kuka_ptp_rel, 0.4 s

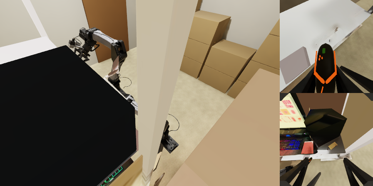R joints -73 66 78 -78 -53 -62, 194 -447 663, 84 1 -54, 1 -100 -2, 92. L joints -71 167 83 30 -21 -30, 220 -168 106, 51 -40 -76, -59 -81 3, 41. Camera 362 493 1162, -44 -55 -71, -78 63 0

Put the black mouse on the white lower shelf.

L: PTP_REL {A1 3.97, A2 8.70, A3 17.52, A4 -9.02, A5 -0.19, A6 0.22}
L: GRIP(0.0)
